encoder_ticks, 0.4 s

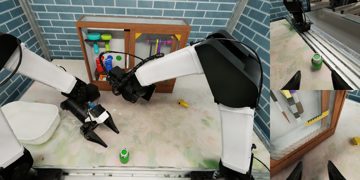R joints 52 115 76 -38 61 82, 358 -85 111, 75 -45 -48, -56 -82 -10, 44. L joints -29 101 44 -45 69 104, 115 59 87, -53 -77 -35, -82 57 -1, 57. Camera -118 -12 522, 74 -2 -68, 1 -100 3
2638,3360,2915,1619,2740,2977,44,1716,3197,2544,1537,2831,3232,57

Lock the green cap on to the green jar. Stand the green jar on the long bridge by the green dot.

2604,3294,2868,1422,2740,3157,44,1689,3237,2553,1555,2847,3234,57
